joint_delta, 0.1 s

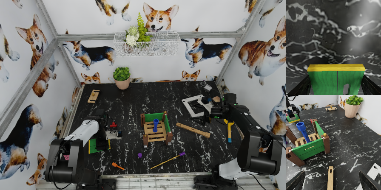R joints -15 85 57 -41 -63 -66, 327 -235 184, 38 82 -43, 91 -42 0, 94. L joints -4 84 46 -51 1 74, 224 286 44, 1 -1 -100, -98 -19 -1, 81. Camera -130 61 891, 64 -1 -76, -3 -100 -1

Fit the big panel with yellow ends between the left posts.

R500500500500500500501 L500491506473495497459
